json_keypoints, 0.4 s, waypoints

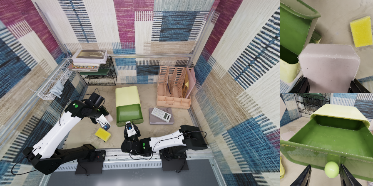R 153 14 191, 92 31 -24, 33 -94 5, 46. L 203 185 250, 28 -16 -95, -55 78 -30, 60. Camera -123 -54 893, 63 -2 -77, -3 -100 0
{"right": {"points": [42.9, -23.2, 220.4, 142.2, 45.2, 189.5, 164.2, -17.4, 193.1]}, "left": {"points": [168.8, 203.4, 363.9, 180.7, 215.8, 238.5, 225.2, 153.4, 262.3]}}

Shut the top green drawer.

{"right": {"points": [90.5, -17.4, 229.7, 186.8, 56.7, 202.4, 211.3, -5.0, 202.4]}, "left": {"points": [151.5, 223.3, 333.0, 154.9, 236.9, 208.0, 208.4, 187.3, 226.8]}}
